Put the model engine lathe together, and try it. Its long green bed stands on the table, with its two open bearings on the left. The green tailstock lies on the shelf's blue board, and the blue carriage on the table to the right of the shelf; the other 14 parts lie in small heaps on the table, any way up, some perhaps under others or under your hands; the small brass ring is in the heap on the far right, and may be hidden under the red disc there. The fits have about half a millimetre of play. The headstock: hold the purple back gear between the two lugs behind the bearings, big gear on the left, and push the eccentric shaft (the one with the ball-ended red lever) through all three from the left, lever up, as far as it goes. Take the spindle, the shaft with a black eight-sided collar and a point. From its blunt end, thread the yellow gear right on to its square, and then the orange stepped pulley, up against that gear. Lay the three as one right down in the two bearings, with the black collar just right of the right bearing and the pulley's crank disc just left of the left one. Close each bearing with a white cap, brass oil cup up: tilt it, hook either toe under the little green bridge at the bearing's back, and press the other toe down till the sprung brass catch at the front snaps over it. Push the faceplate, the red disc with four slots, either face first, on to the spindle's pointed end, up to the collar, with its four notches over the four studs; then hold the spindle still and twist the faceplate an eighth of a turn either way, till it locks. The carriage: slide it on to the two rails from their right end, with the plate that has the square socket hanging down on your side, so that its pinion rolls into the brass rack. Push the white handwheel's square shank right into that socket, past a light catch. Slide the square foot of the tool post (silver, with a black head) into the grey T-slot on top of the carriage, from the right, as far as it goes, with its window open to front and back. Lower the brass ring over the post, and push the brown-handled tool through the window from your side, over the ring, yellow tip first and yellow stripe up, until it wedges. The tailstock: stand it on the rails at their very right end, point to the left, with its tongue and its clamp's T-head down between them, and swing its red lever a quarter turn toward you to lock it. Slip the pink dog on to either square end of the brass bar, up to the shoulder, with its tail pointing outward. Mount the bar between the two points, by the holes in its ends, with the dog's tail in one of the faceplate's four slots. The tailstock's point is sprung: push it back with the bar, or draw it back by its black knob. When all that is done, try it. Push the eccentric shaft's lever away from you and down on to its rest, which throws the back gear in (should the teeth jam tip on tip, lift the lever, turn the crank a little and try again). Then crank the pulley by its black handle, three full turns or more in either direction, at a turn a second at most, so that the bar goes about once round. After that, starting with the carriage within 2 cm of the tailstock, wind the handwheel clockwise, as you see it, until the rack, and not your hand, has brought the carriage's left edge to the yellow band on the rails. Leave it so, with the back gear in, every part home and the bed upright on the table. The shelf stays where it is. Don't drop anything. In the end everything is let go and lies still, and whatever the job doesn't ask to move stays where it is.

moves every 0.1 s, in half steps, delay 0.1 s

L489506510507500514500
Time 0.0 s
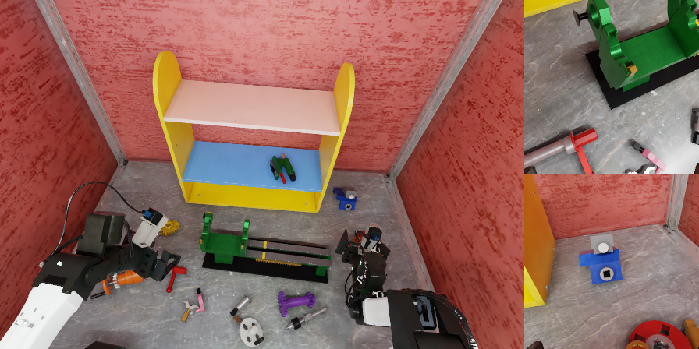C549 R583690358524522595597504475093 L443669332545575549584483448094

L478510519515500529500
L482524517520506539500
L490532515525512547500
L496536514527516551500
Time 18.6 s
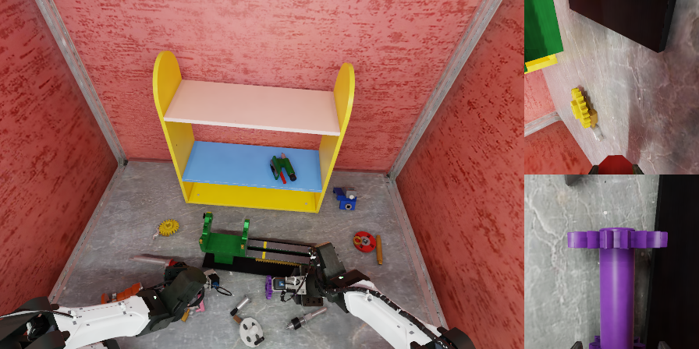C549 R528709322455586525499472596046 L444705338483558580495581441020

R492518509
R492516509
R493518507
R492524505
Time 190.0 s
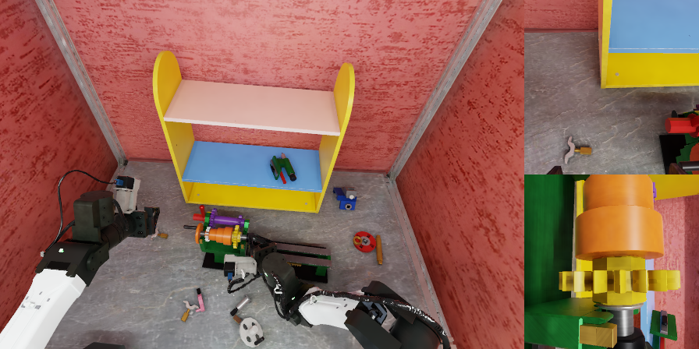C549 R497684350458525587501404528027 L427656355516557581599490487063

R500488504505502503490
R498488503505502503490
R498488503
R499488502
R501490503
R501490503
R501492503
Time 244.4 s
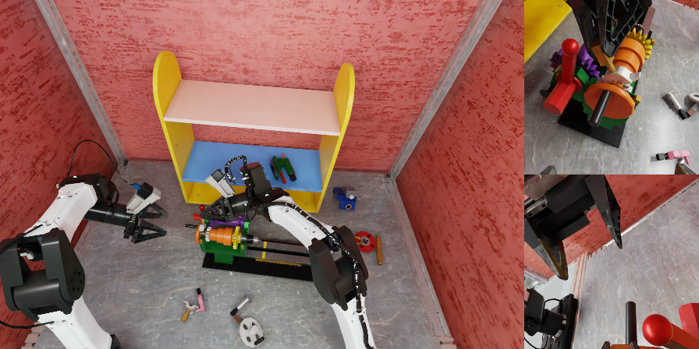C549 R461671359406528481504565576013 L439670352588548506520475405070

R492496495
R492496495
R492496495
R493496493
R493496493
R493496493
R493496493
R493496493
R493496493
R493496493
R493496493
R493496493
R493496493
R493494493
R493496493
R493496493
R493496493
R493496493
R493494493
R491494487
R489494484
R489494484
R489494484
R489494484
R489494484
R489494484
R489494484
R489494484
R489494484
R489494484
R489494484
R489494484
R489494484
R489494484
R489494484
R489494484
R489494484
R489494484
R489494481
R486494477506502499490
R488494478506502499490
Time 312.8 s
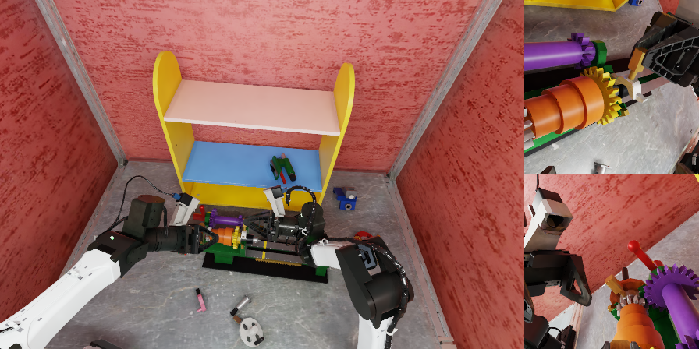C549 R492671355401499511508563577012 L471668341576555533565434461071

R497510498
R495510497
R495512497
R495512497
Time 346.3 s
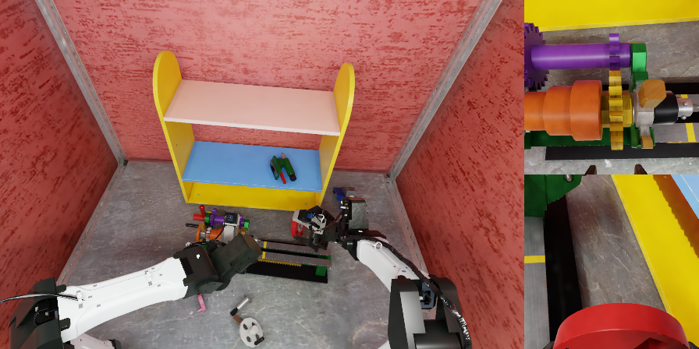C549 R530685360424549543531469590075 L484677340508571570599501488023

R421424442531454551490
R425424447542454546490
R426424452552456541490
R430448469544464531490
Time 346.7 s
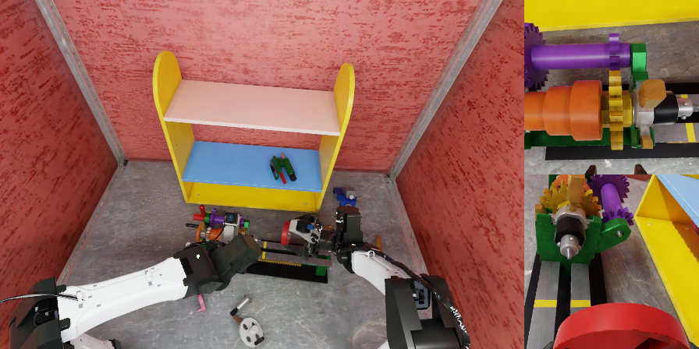C549 R521684352411531533522467592075 L484677340508571570599501488023

R439470480534472522490
R448482488524478515490
R459484490520482513490
R466482490517486511490
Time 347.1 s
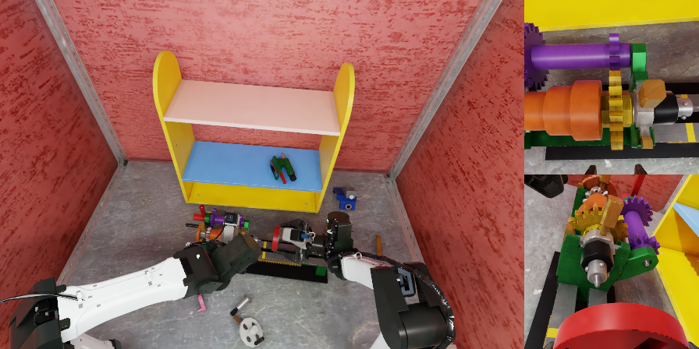C549 R514687351407524527517463592075 L484677340508571570599501488023

R467476488515486510490
R466472486515486510490
R466470486515486510490
R467470488513488509490
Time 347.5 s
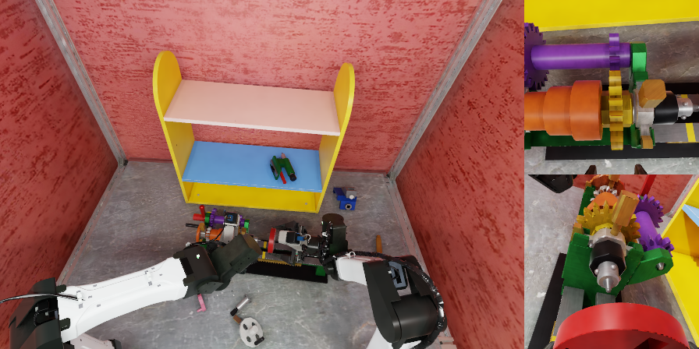C549 R511689350406523524514464592075 L484677340508571570599501488023

R469472489512488508490
R469470489512488508490
R472470492513490509490
R477468495513492509490
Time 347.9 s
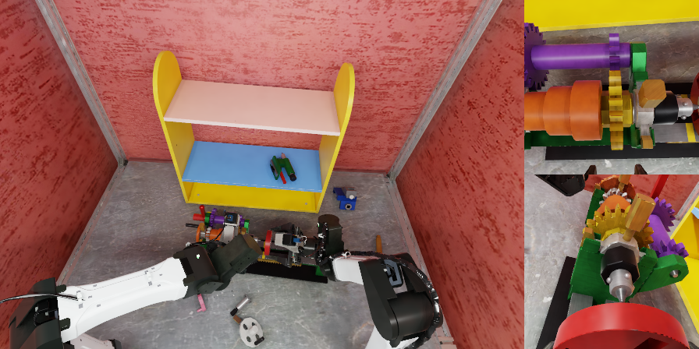C549 R509690348405523521512464593075 L484677340508571570599501488023

R481468497513492509490
R485468497512494508490
R485468497512494508490
R485468497512494508490
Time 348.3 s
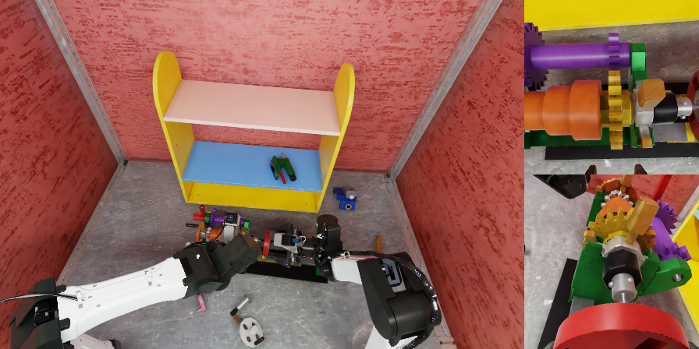C549 R508690348405523521512464593075 L484677340508571570599500488023

R485468497512494508490
R487468499513494506490
R491472499513494506490
R496476500511496505490
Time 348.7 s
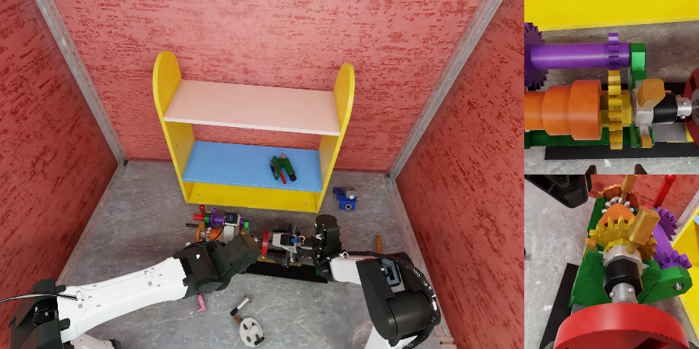C549 R507688348404521520511463592075 L484677340508571570599500488023

R497480501508496503490
R497486501
R499490502
R499490502
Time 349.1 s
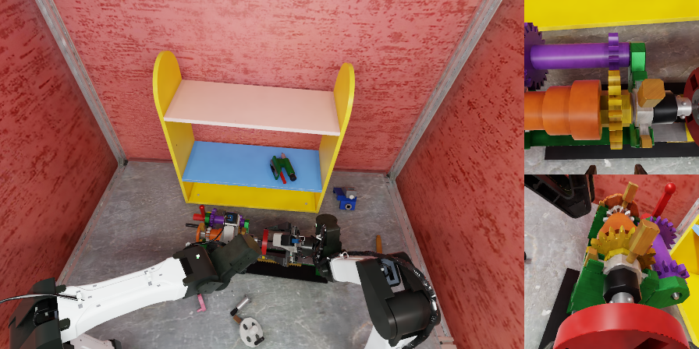C549 R507687348404519519510461592075 L484677340508571570599500488023

R499492502
R500494500
R500496500
hold
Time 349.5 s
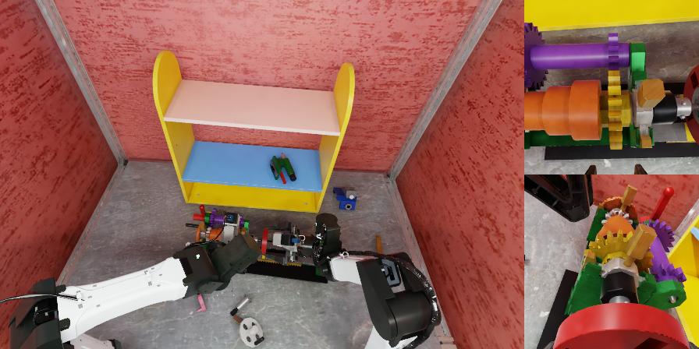C549 R507686348404519519510460591075 L485677340508571570599500488023

hold
hold
hold
hold
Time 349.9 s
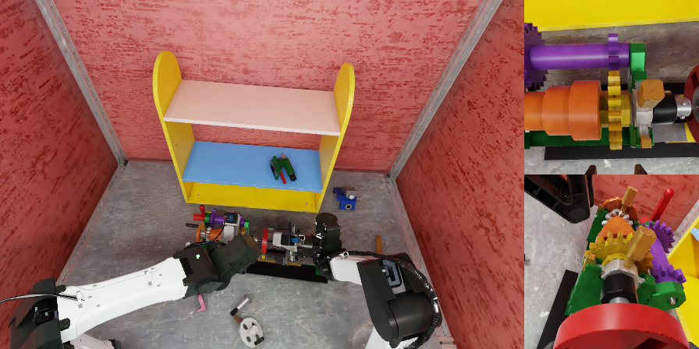C549 R507686348404519519510460591075 L485677340508571570599500488023

hold
R514500485486500503490
R529502469471496505490 L500500500
R555492466461506508490
R578490467456514510490
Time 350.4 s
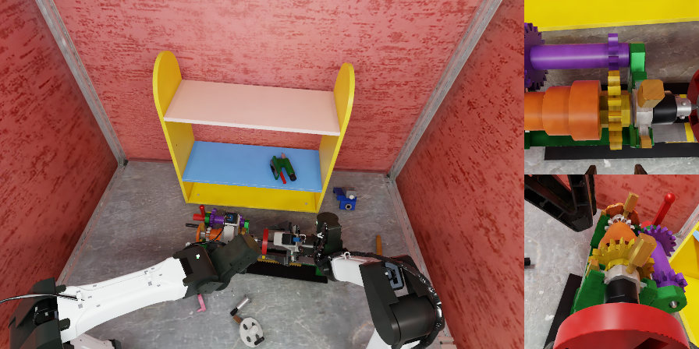C549 R509683346403518517510464593075 L485677340508571570599500488023

R577496473457518508490
R544504502452514507490
R512516526446510506490
R495526537436506507490
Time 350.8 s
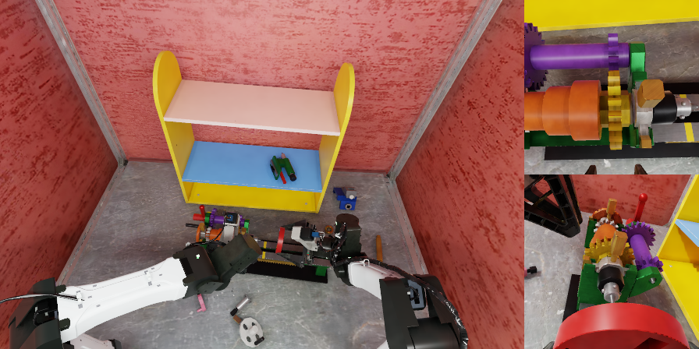C549 R517679346404518523519480596075 L485677340508571570599500488023

R492528542434504507490
R496530521431500508490
R499526502431496511490
R496524473434492510490
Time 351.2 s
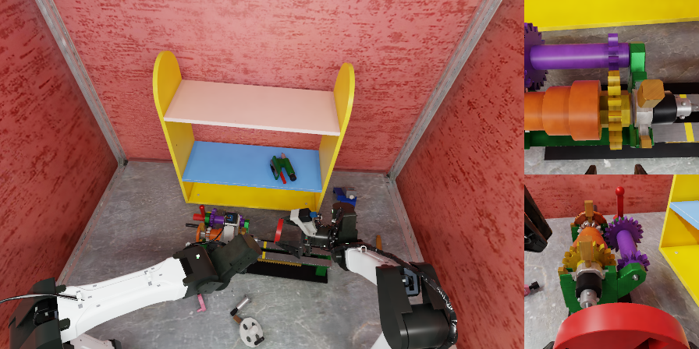C549 R516679352404520520521504598075 L485677340508571570599500488023

R493526452436490511490
R481536466445490508490
R471536482457490508490
R467538496466490504490
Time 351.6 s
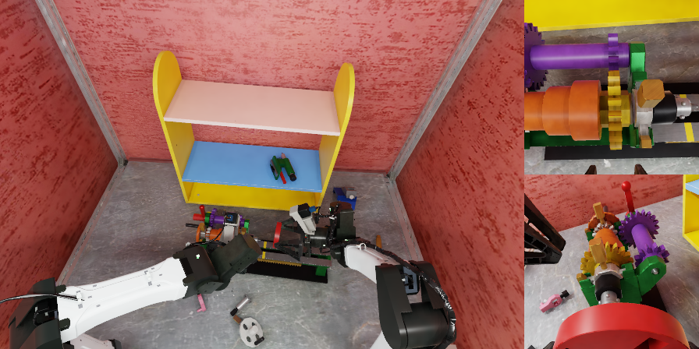C549 R514680348403519512516526595075 L485677340508571570599500488023

R475534505473494504490
R480526506482496503490
R483520501487496501490
R482522498490496501490
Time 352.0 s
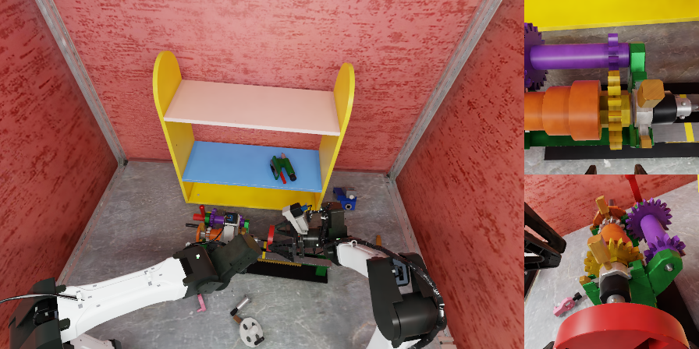C549 R510682348402519507514535593075 L485677340508571570599500488023

R483524501492496502490
R484528499492496502490
R484528502491496499490
R490524501493498500490
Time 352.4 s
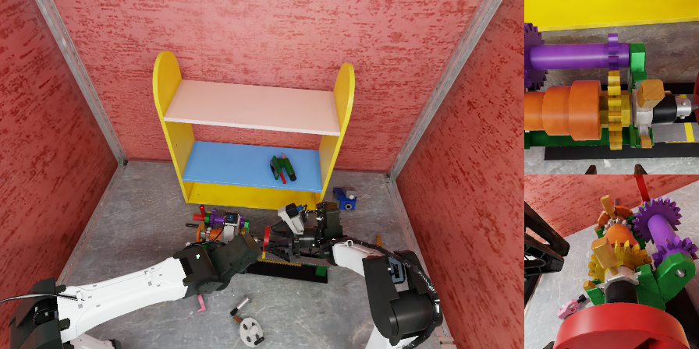C549 R507683347402519504511536593075 L485677340508571570599500488023

R495522504493500500490
R501524503493500500490
R501524503493500500490
R501524503493500500490
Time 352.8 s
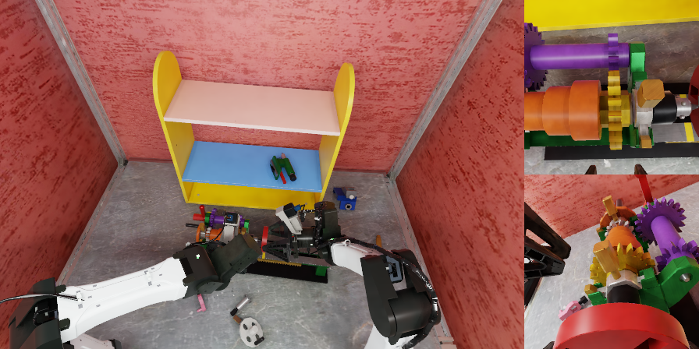C549 R506683347402519504510536593075 L485677340508571570599500488023

R501524503493500500490
R500520500494500498490
R501512498
R501504498
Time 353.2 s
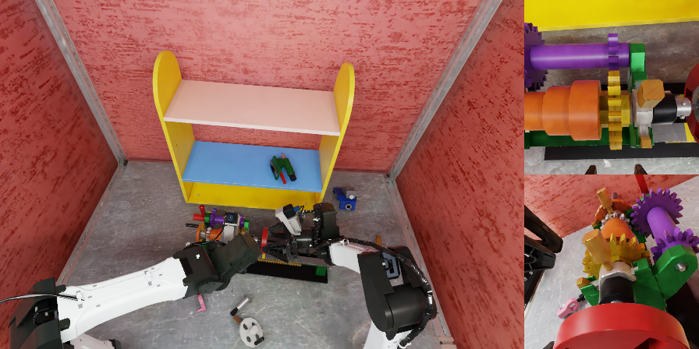C549 R506685348402519503511539592075 L485677340508571570599500488023

hold
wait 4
L502508508
L502514516
L502514516
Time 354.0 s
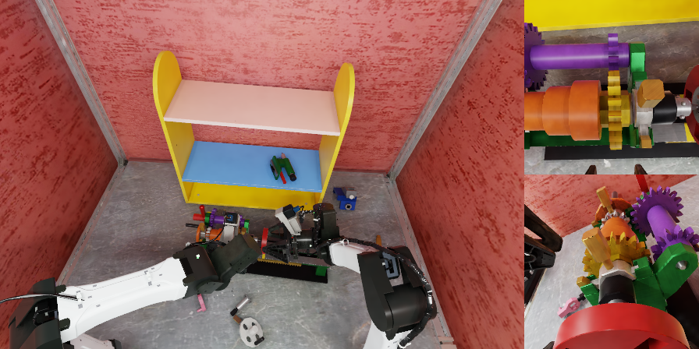C549 R506686347402519503511539591075 L485676340509571570599500488023

L504520517
L504526517
L505532518
L505534515
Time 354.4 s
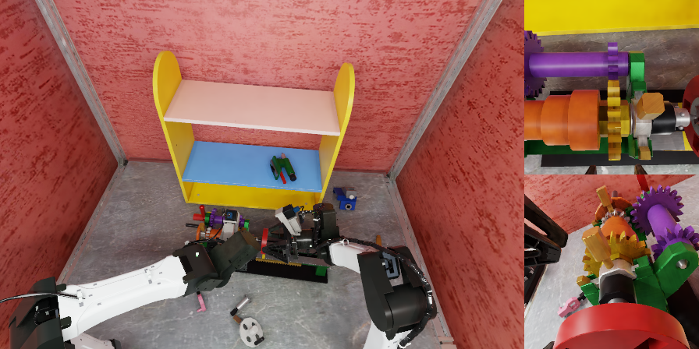C549 R506686347402519503511539591075 L485676342510570571599498488023

L503534514
L501534513
L501532510
L500532507
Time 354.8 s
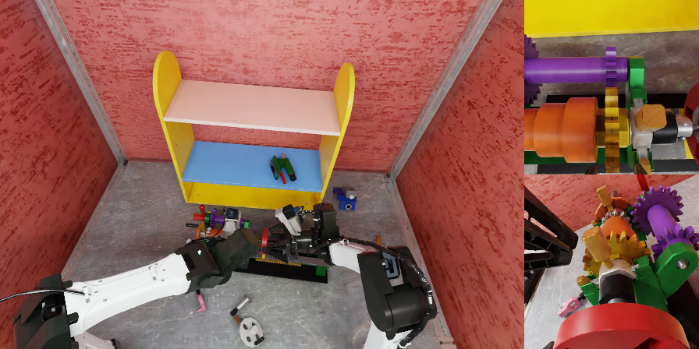C549 R506686347402519503511539591075 L485678344510570571599498488023

L501528503
L499526502
L497528501
L497528501
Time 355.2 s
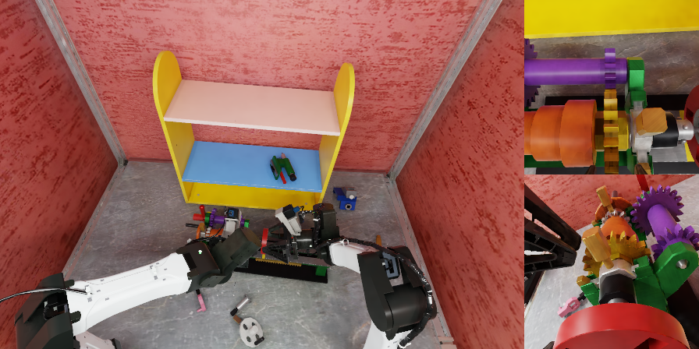C549 R506686347402519503511539591075 L486678344510570571599498488023

L497524501
L499514502
hold
hold
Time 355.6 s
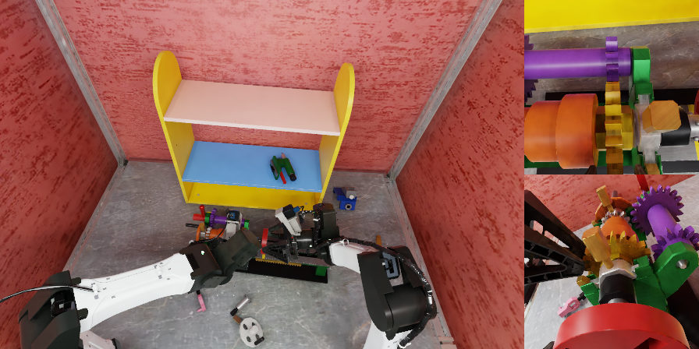C549 R506686347402519503511539591075 L485681344509571570599500487023

hold
hold
L498500499500498500478
L500500500500498500478
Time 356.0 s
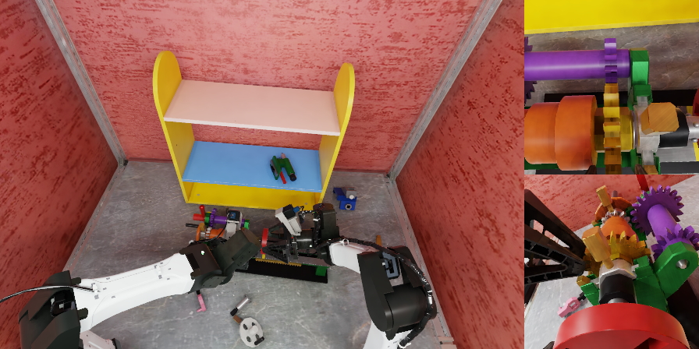C549 R506686347402519503511539591075 L486681344509571570599500487016

L498500499500498500492
L500500500501500498493
L500500500501500498493
hold
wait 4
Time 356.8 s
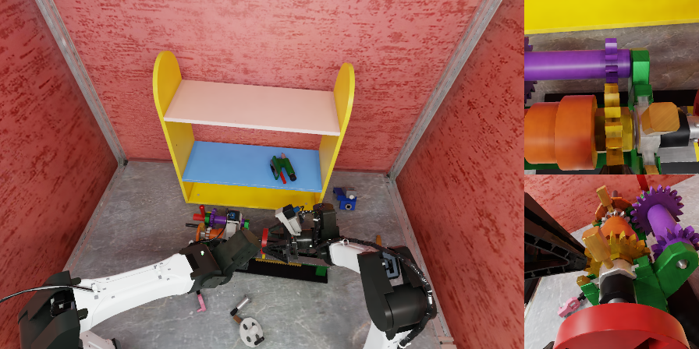C549 R506686347402519503511539591075 L485681344509571570599500487008

hold
R502500501
R503500502
R492500502
R480500501
R480498501
R481498504
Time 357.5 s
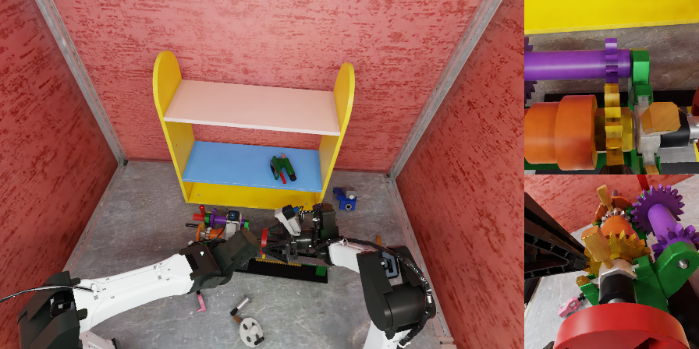C549 R505686347402519502510540591075 L485681344509571570599499487008

R483496508
R485498509
R484498511
R482498513
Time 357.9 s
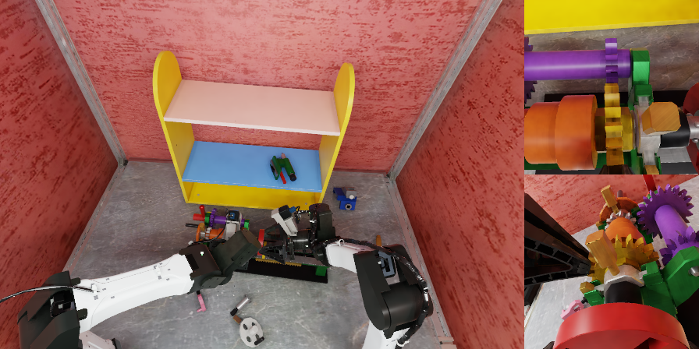C549 R503686347402519501509540591075 L485681344509571570599500487008

R482498513
R478498512
R475498510
R471496512
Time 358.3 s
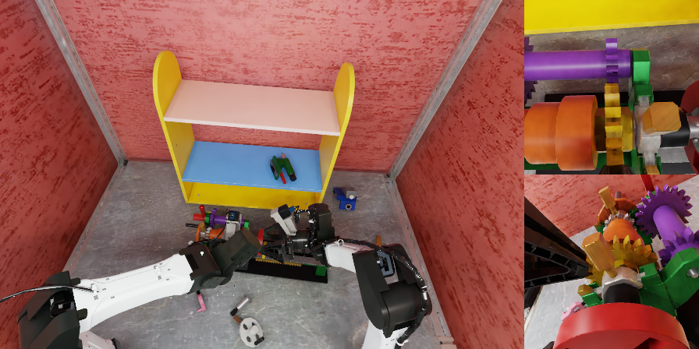C549 R503686347402518501509542590075 L485681344509571570599500487008

R466496512506502499490
R467496510508502498490
R469496511508502498490
R469496511511502498490
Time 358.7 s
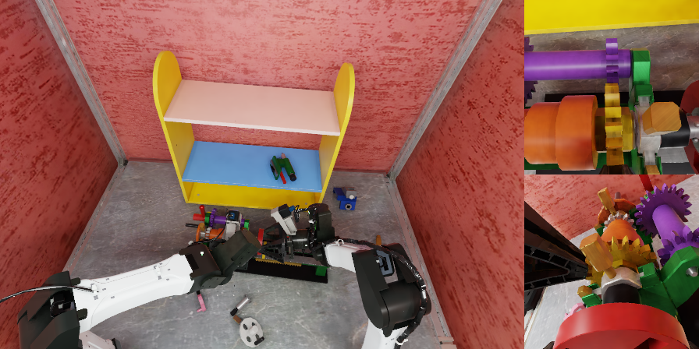C549 R503686347402518501509544589075 L485681344509571570599500487008

R469496511511502498490
R469496511512502496490
R469496511512502496490
R469496511512502496490
R469498511511502498490
R468498513511502498490
R469496511511502498490
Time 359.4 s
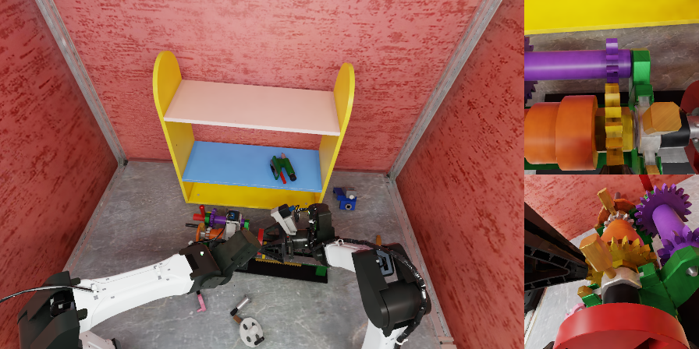C549 R503686347402517501509544589075 L485681345509571570599500487008

R469496511512504496490
R469496511512504496490
R469496511512504496490
R476496511512504496490
R482498510512504496490
R486496510512504496490
R492498509512504496490
R496498509510504495490
R503498509509504497490
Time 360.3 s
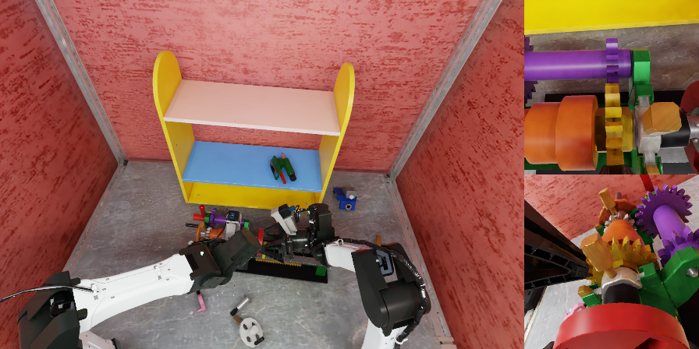C549 R503686347402517501508543590075 L485681345509571570599500488008

R506498509508504495490
R503496509507504497490
R502496508504504498490
R500496507
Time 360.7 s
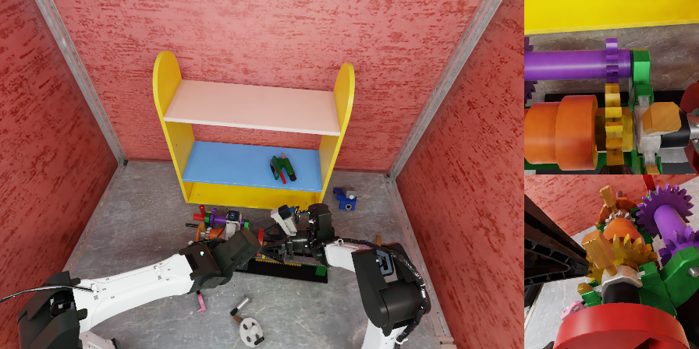C549 R503686347402518501508541591075 L485681345509571570599500487008

R502494508502504497490
R500494507
R500494507
R500494507
R501494506
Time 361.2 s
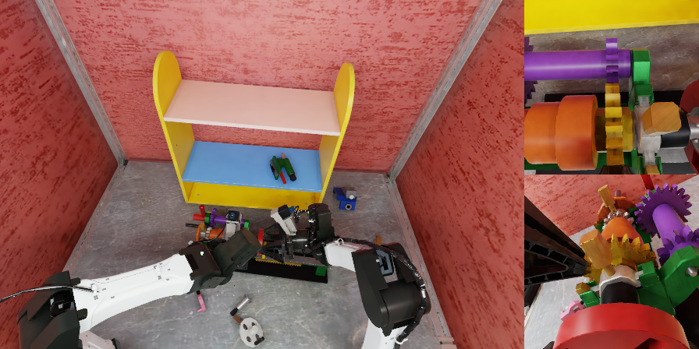C549 R503687347402519502509541591075 L485681344509571570599500487008

R501492503
R501492503
R501492503
R499494502
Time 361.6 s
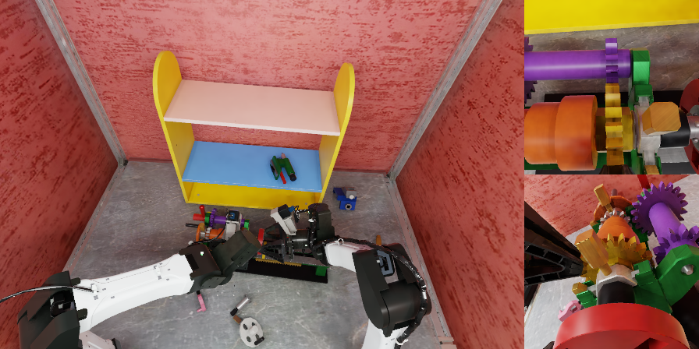C549 R503687348402520502511541591075 L485681344509571570599499487008

R499494502
R500494500
R500494500
R500494500
R498494499
R498496499
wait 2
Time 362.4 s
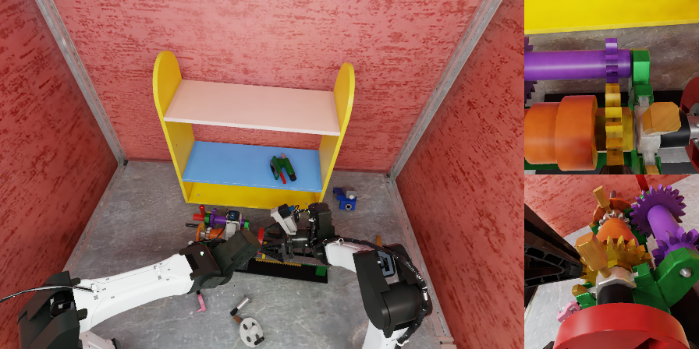C549 R503686348402520503511540591075 L485681344509571570599499487008

R497500498
R492502497
R493502496
R496502495
R496502495
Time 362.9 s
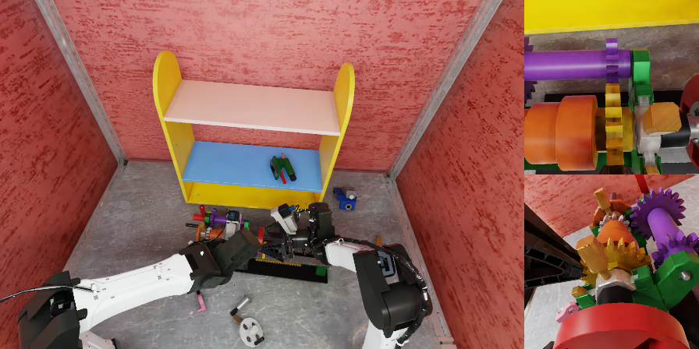C549 R503686348402520503511539591075 L485681345509571570599499487008

R494500494
R496498495
R496498495
R498500496
R497502498
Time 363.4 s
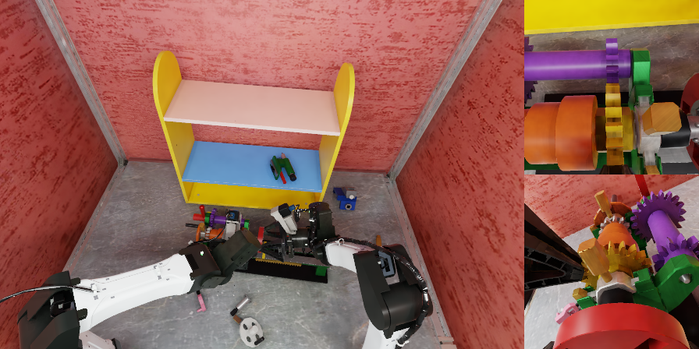C549 R503685348402519503511539592075 L485681345509571570599499487008

R498502499
R499502502
R499504502
R499506502
R497506501
R497508501
R498506499
R497504498
R497504498
R497504498
R497506498
R497506498
R497504498
R497504498
R497504498
R497504498
R497504498
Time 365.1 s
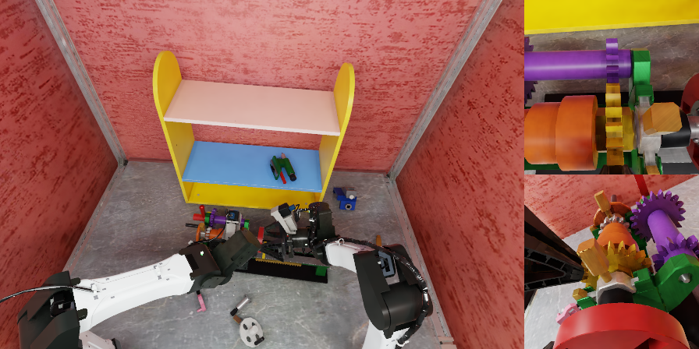C549 R503685348402519503511540591075 L485681345509571570599499488008

R498504499
R498504499
R500504500
R500504500
R500504500
R496504500
R493504500
R487504501
R486504503
